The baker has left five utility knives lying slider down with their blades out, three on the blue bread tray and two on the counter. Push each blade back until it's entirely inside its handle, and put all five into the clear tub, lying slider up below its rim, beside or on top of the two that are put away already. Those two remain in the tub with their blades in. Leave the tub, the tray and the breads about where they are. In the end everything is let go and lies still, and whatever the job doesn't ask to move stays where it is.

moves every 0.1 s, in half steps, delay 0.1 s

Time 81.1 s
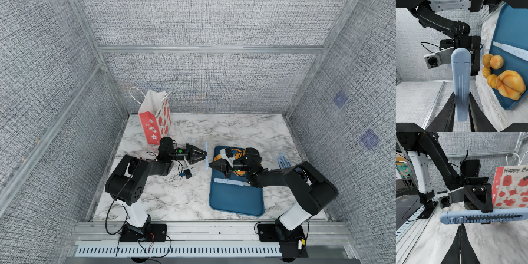C550 R513675347400504501502508600000 L513671357600500498500600500024

R497474451511492506500 L503500505
R496472453511490506500 L499500508
R496472455511488508500 L499500510
R498466469513490508500 L497500508
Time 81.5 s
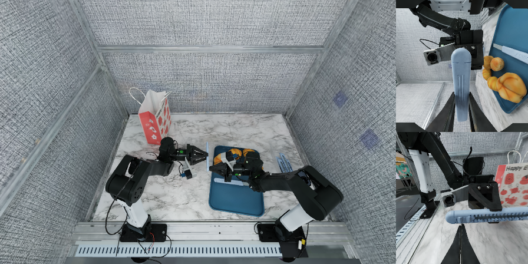C550 R513677342400505501502509600000 L514671357600500498500600499024

R501464480513494508500 L497500506
R508464485515494510500 L495502503
R512464484515494510500 L495500503
R526464485515494510500 L496500501
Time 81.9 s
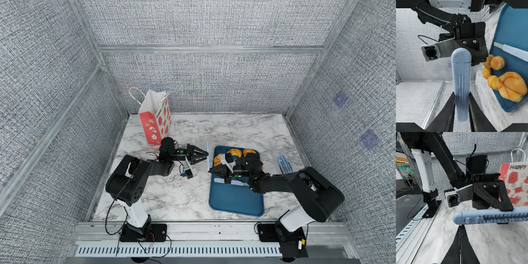C550 R513677341400506500501510600000 L514671357600500499500600499024

R538464489515494510500
R534464491487496508500
R527470496459496506500
R512480498417496505500
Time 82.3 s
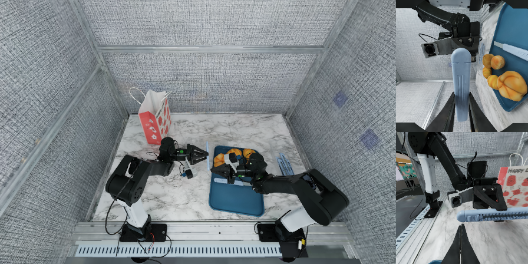C550 R517674340400503499500514599000 L514671357600500499500600500024

R505488505387496502500
R503488510366498504540
R502488514356498502540
R501486518352500502531
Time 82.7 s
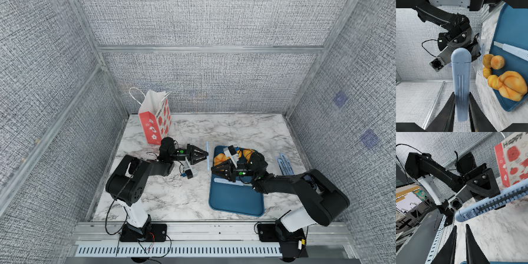C550 R517675340400502498500568573039 L514671357600500499500600500024

R503482519352500504507
R504482517370500502500
R504486515387500502500
R503484510427498504500
